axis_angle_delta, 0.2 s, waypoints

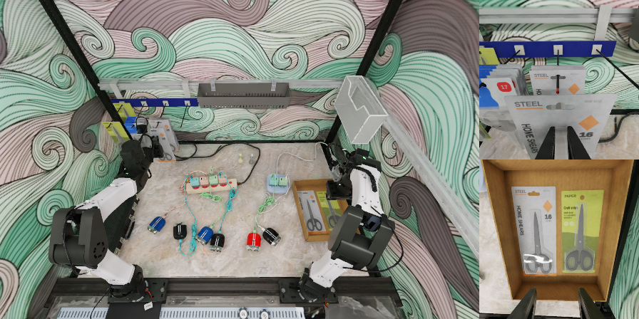R 300 -436 153, 13 2 -99, 4 -100 -2, 42. L 513 296 278, 99 0 -14, 0 -100 -1, 12. Camera -108 -69 883, 64 1 -77, 0 -100 -1

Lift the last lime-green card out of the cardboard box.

right position: 0.0 -2.0 -4.0; rotation: 0.05 -1.00 -0.01 19.3; gripper: 4.1
left position: 2.0 0.2 -1.0; rotation: 0.22 0.86 -0.46 1.4; gripper: 0.6
